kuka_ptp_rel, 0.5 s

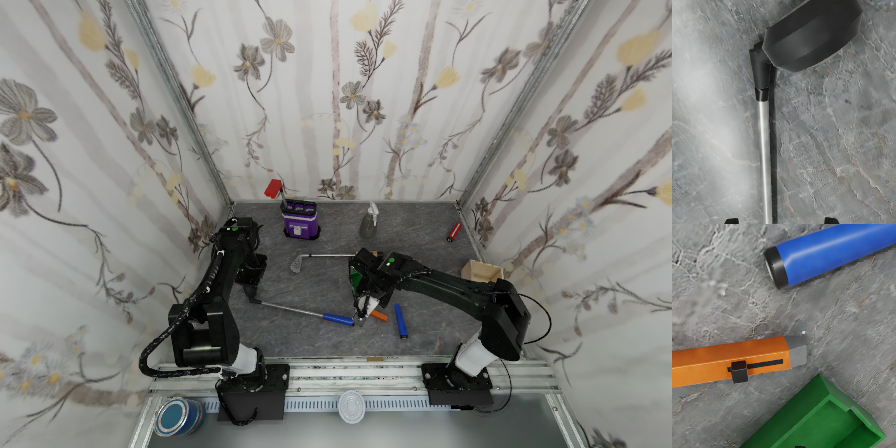R joints 50 95 72 -57 -1 -100, 211 -43 110, 9 14 -99, 48 86 17, 6. L joints 3 87 72 -74 1 -75, 254 318 147, 1 0 -100, 97 -23 1, 34. Camera -112 73 897, 63 -2 -78, -1 -100 1

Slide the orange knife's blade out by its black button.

R: PTP_REL {A1 -0.39, A2 -0.26, A3 0.11, A4 -1.11, A5 0.06, A6 -1.98}
R: GRIP(5.2)
L: PTP_REL {A1 -15.04, A2 -1.83, A3 -2.87, A4 0.79, A5 -0.38, A6 -14.75}
L: GRIP(34.5)
